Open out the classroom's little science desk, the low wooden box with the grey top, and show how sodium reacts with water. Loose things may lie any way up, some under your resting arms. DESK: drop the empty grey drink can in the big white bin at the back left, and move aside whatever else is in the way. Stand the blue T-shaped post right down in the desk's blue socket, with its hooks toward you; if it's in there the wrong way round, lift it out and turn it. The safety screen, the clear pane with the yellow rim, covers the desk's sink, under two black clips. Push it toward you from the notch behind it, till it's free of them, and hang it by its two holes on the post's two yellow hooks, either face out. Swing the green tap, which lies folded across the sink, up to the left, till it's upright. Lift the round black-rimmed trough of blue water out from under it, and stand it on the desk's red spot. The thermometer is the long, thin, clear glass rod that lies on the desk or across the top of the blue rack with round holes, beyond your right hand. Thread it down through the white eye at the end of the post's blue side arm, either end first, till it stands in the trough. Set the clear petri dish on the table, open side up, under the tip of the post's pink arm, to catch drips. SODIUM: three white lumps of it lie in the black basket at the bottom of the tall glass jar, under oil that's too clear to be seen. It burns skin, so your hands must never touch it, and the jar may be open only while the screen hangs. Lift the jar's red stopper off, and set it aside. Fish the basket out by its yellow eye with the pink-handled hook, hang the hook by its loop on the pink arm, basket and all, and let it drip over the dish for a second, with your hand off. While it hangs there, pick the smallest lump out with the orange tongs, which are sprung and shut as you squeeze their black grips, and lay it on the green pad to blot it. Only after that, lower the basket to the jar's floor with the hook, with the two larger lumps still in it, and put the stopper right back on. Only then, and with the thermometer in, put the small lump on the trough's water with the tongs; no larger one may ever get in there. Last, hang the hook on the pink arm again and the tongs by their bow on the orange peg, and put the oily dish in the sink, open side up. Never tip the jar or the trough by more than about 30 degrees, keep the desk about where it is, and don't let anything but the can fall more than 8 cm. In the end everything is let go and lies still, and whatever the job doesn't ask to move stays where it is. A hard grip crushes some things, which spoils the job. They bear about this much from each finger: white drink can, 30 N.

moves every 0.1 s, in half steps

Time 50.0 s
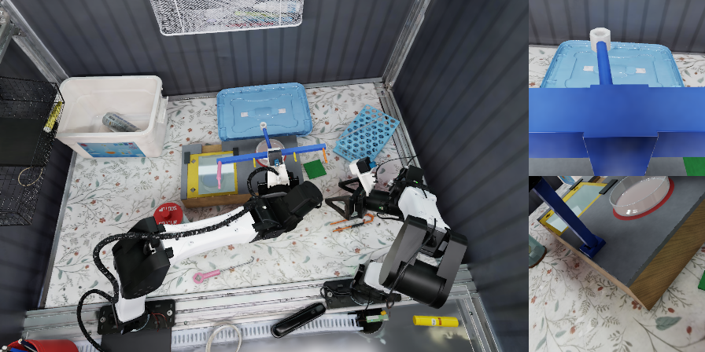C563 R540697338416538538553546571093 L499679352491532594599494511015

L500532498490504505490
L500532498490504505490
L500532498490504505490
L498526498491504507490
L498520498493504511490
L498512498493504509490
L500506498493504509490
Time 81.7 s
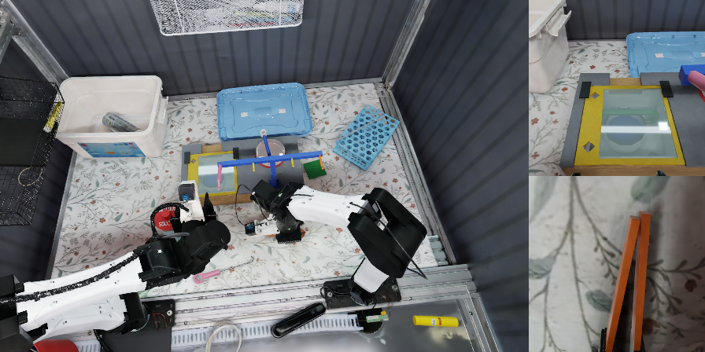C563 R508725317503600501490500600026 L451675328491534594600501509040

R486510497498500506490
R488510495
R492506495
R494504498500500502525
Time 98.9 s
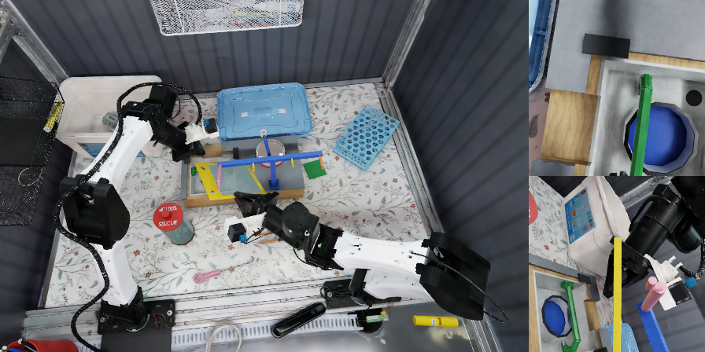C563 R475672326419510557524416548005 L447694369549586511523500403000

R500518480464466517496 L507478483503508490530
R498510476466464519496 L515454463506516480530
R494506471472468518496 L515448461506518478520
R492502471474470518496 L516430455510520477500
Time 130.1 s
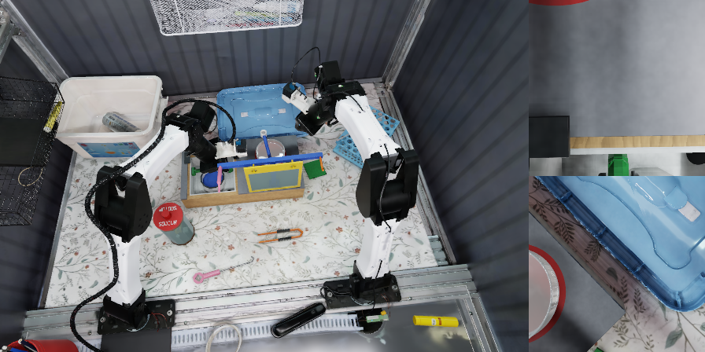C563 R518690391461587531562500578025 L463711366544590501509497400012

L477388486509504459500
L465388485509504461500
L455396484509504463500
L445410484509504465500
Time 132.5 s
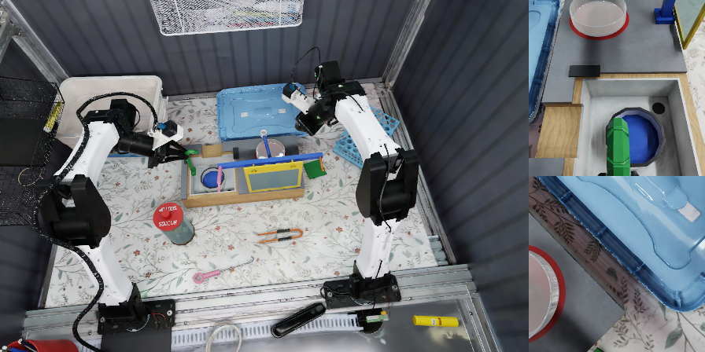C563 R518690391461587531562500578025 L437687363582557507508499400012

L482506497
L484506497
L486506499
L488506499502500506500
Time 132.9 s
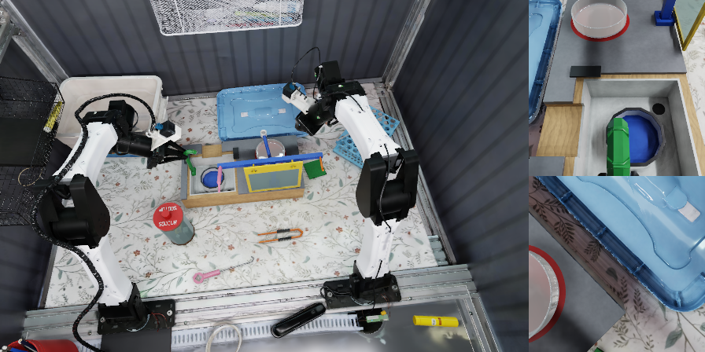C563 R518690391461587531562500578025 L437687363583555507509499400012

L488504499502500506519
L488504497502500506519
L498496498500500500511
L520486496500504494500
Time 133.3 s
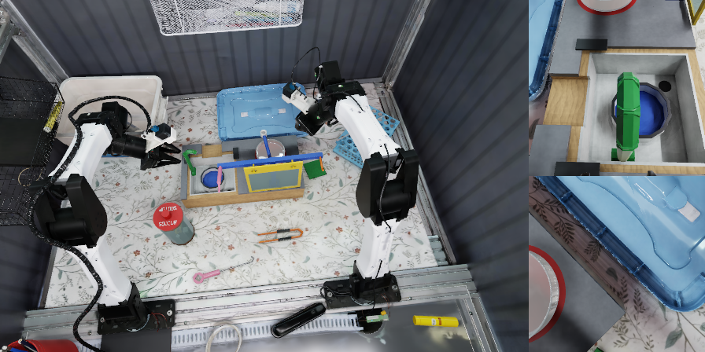C563 R518690391461587531562500578025 L431690364579561509512500401030

L526482496501504492500
L524482496501504492500
L518482497501502492500
L510482501501500492500
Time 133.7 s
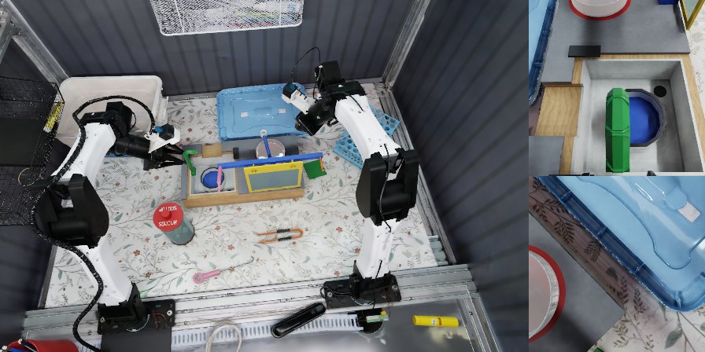C563 R518690391461587531562500578025 L434690363580560507509500400030

L506484502503498492500
L504486504
L502488504
L500492504
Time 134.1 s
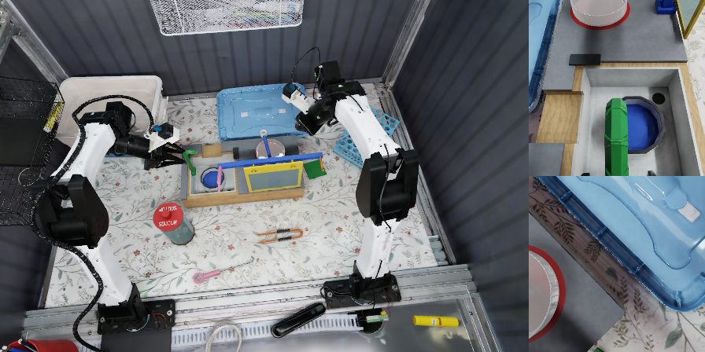C563 R518690391461587531562500578025 L435688363581558507509500400030

L500496504
hold
hold
hold
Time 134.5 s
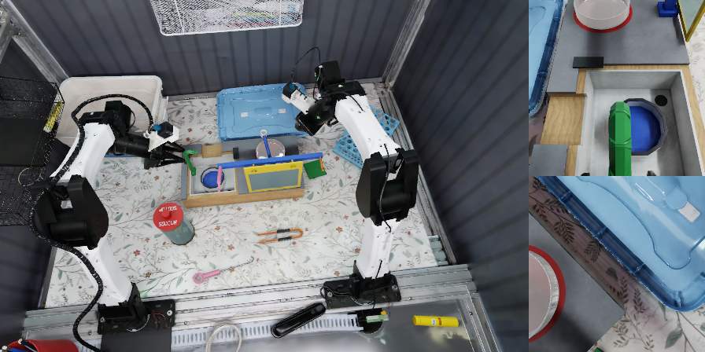C563 R518690391461587531562500578025 L435687363582557509510501400030

hold
hold
hold
R489498489502504500500 L483490487494502502500
R480498478502506502500 L470480474492504501500
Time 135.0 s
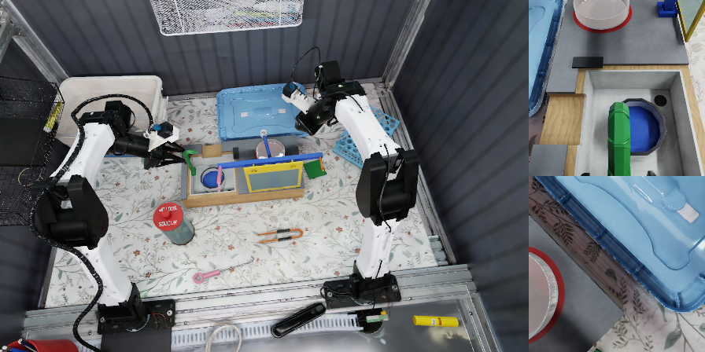C563 R518690391461587532563500578025 L434687363582557508510500400030

R484498479502506500500 L474480476492506501500
R477490466 L467482487496504502500
R475478466506504500500 L468488495498502502500
R477476462506504502500 L470494502
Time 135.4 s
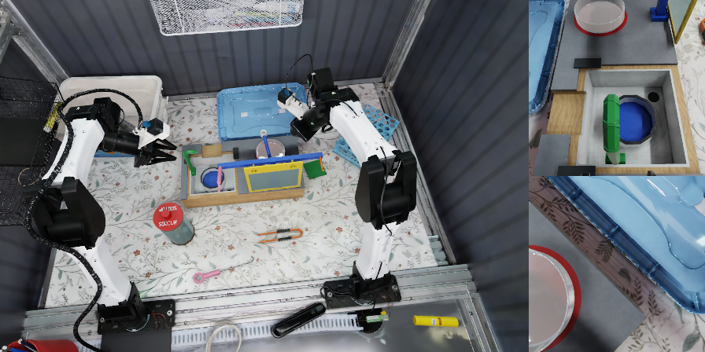C563 R515693388462587531564500577025 L430682362582557508509501400030

R481478466504504502500 L472502504498500502500
R486482473 L482512503
R490486475502502500500 L490522501492502501500
R490490473 L494524502492502501500
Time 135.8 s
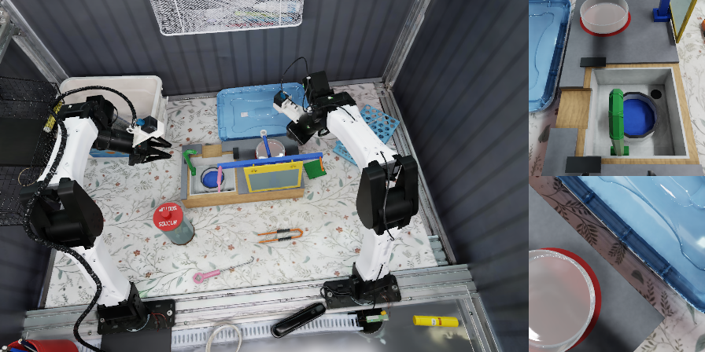C563 R512692384461587531564501577025 L428679362581557510510503401030

R490488473 L494524502492502501500
R490486473502500500500 L494524502492502501500
R492484475 L494524502492502501500
R496484480 L494522502494502502500
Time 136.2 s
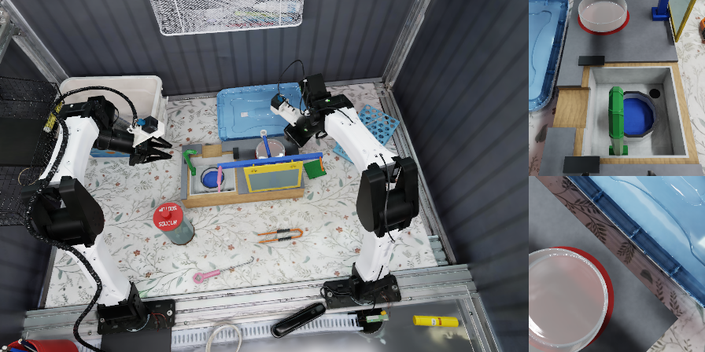C563 R510692382461587531563501578025 L428680362582557508509501400030

R499486482 L494516502
R501486486 L494506500
R501486486 L496502500
R501486486
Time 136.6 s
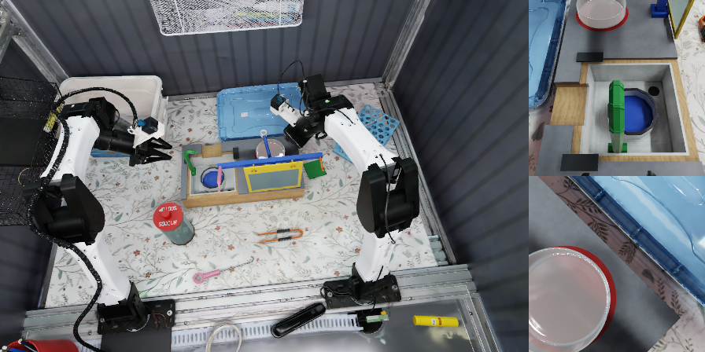C563 R510692382461587531563501578025 L427682362582557507509500400030

R501486486
R501486490
R498492494
hold
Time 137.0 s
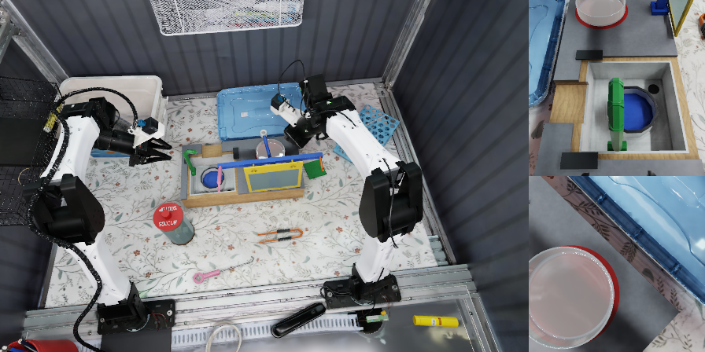C563 R510689380461586532564500577025 L427682362581558507509500400030

R500506498
R500504500
hold
hold
R489518513504500500500
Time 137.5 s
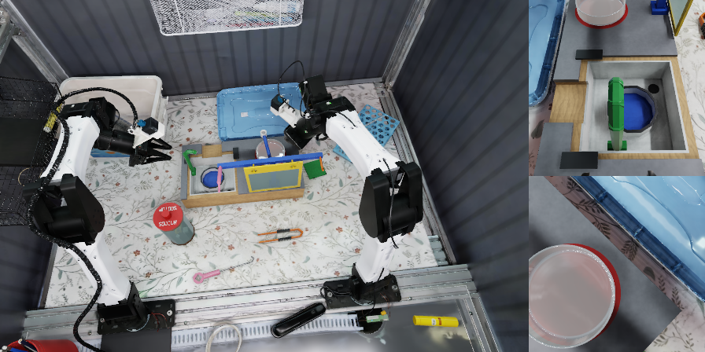C563 R510690380461586532564500577025 L427682362581558507509500400030

R476534526506500502500
R470550528
R470558528
R480556522
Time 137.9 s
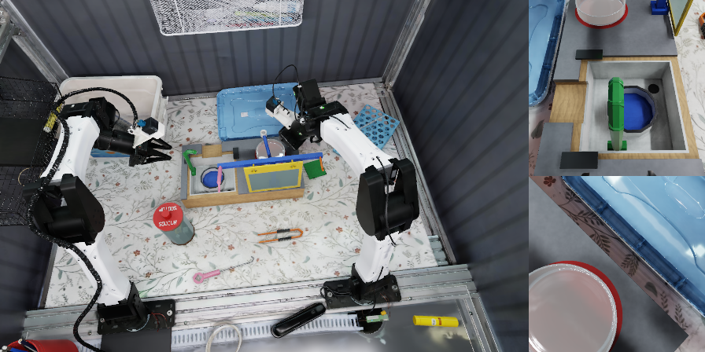C563 R506694383460585535563498577025 L427682362581558507509500400030

R484550519
R489544517498502498500
R487542515
R489542511
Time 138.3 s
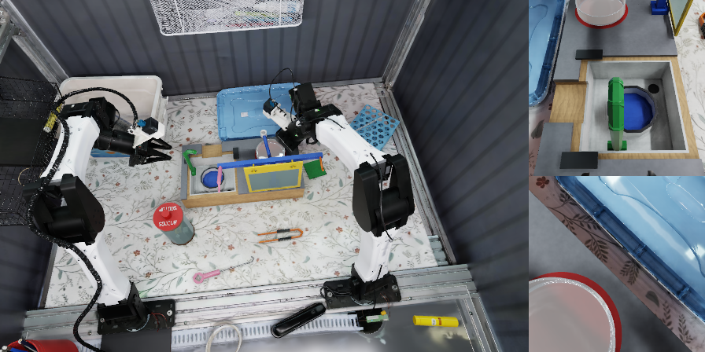C563 R504698385460585536564497577025 L427682362581558507509500400030

R493542507494500498500
R496542506492500497500
R494542505492500497500
R494544504492500497500
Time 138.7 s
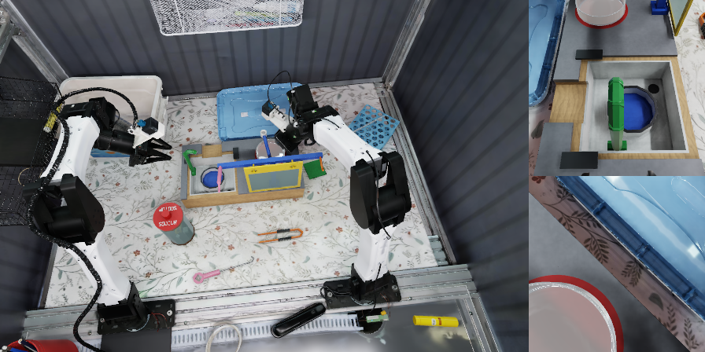C563 R503701385461585534564498577025 L427682362581558507509500400030

R494536504494498498500
R496528504
R498526504
R498524504
R498524504
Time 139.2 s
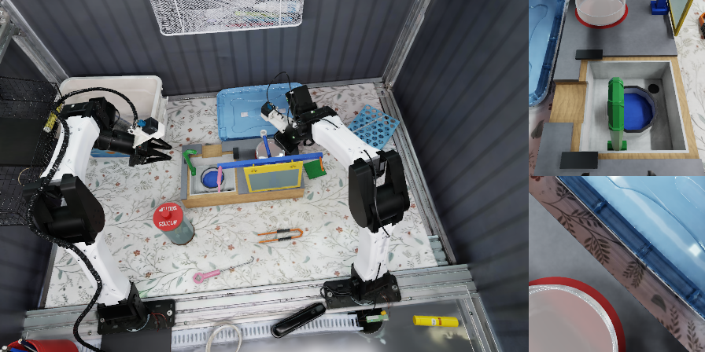C563 R503702385461586534563499577025 L427682362581558507509500400030

R498524504
R498520502
R498508502
R498498504
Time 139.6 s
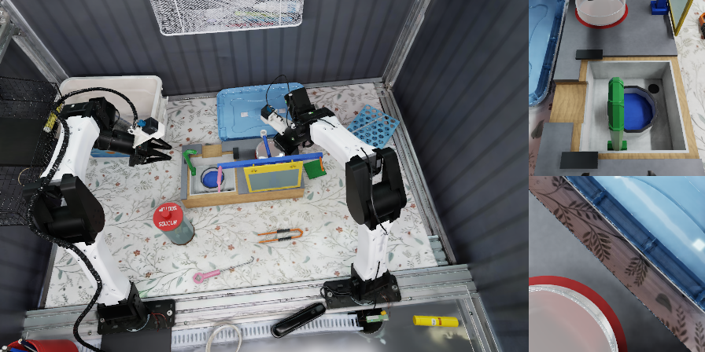C563 R503705385462587531563500577025 L427682362581558507509500400030

R498496502
R498496502
R498496502502500502475
R498496502500500502475
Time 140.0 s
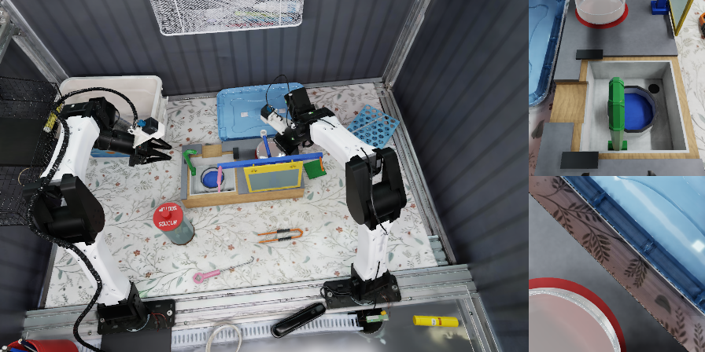C563 R503705385462587532563500577006 L427682362581558507509500400030

R500496500500500500492
R500498500
hold
hold
hold
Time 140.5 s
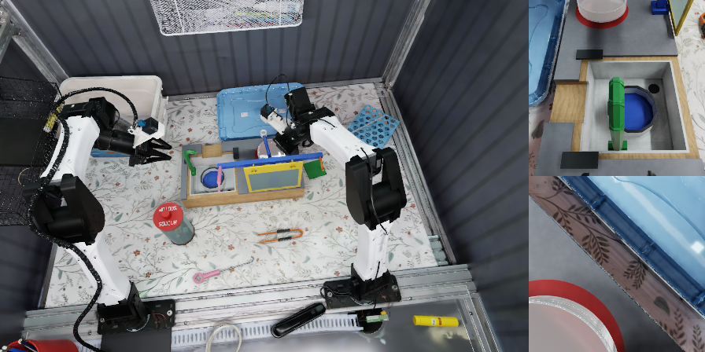C563 R503705386461586532563499577004 L427682362581558507509500400030

hold
hold
R500502496
R500502496
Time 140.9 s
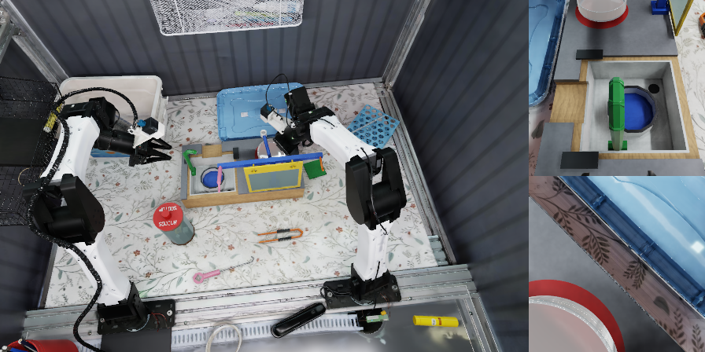C563 R503705385462587532563499577004 L427682362581558507509500400030

R500502498
hold
hold
R507486491496500502496
R514472479490502503496
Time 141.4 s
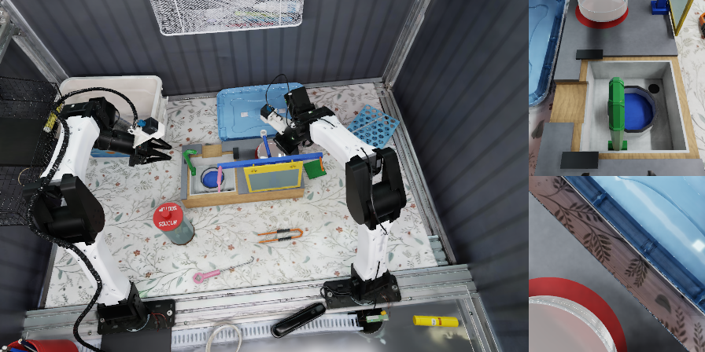C563 R503705385462587531563500577005 L427682362581558507509500400030

R536468471481506509496
R557464464479510516496
R577466460474516520496
R588462457474518522496
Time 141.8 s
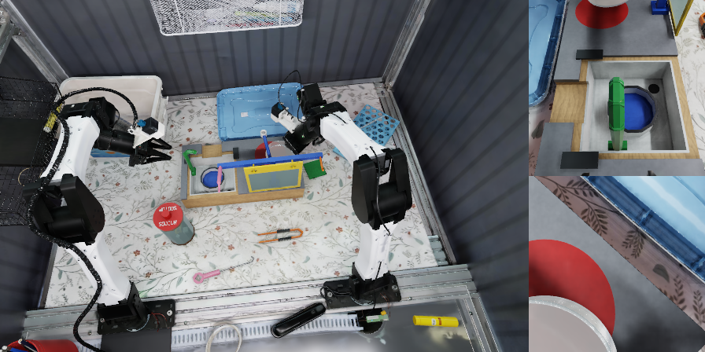C563 R512703382460588524567511573005 L427682362581558507509500400030

R585466447474518522496
R579476442474518522496
R577482440476518520496
R577482444478520520496
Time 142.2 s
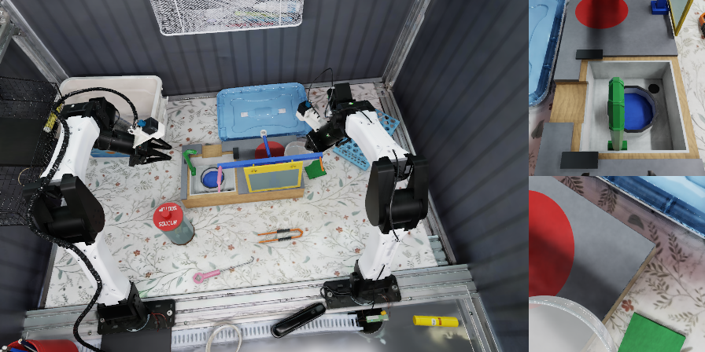C563 R526701378456588519575524562005 L427682362581558507509500400030

R573484440484522521496
R570488433488526519496
R558490432493524517496
R546494431499528516496
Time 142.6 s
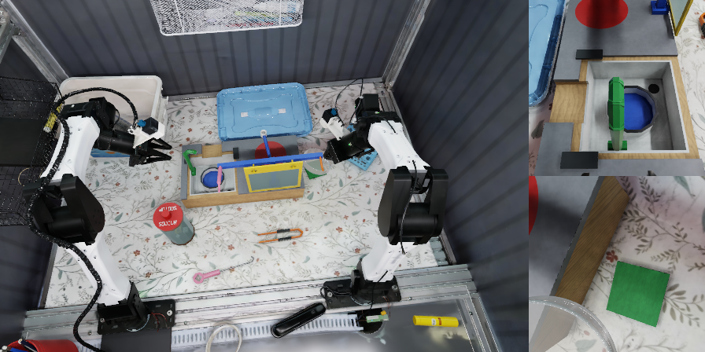C563 R538701370454587520580531551005 L427682362581558507509500400030

R538500429503530514496
R522500446505522512496
R514500449509524511496
R510504447511526509496
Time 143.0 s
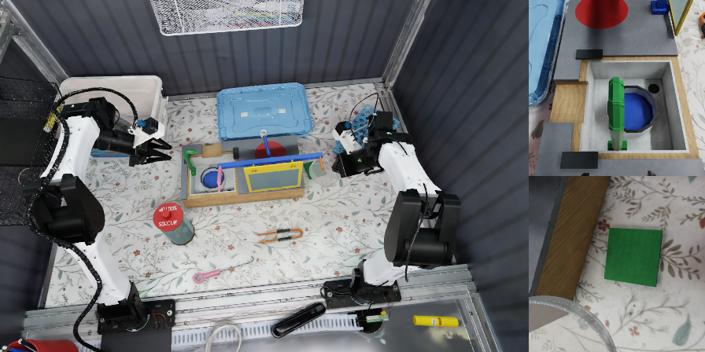C563 R544703359455585527586533539005 L427682362581558507509500400030

R510516425509534509496
R510516423509538507496
R508510446510534505496
R504516450508538501496
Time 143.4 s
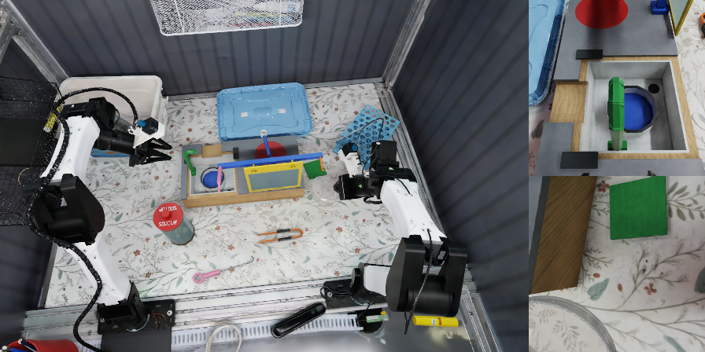C563 R544705346458583536590534526005 L427682362581558507509500400030

R498522446504542498496
R498522450502538498496
R490518455502538496496
R485516463504540494496
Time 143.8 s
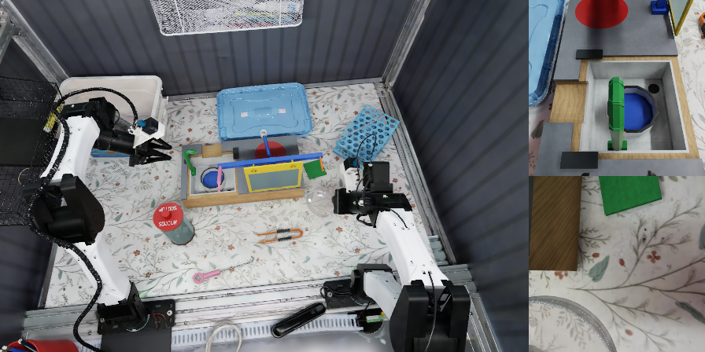C563 R541708336466584543594532513005 L427682362581558507509500400030

R475520462503538492496
R477516468505540492496
R477512482505542492496
R477510488504542494496
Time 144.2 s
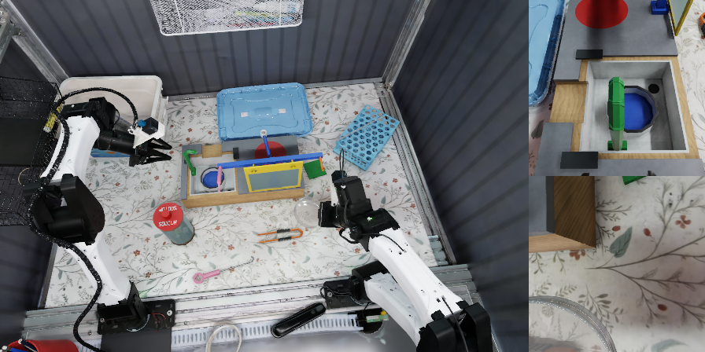C563 R533710329473585545596528506005 L427682362581558507509500400030

R474506494506542495496
R472504498506544495496
R466502499506544495496
R460496503508546495496
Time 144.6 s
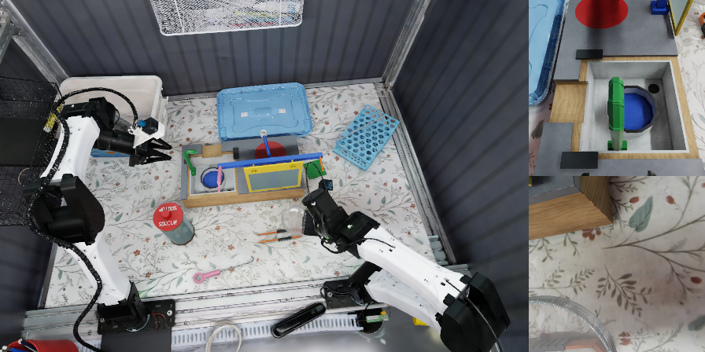C563 R524712324482587545597522496005 L427682362581558507509500400030

R451486506510546495496
R450486502510548495496
R448488500509548493496
R446494496509548489496
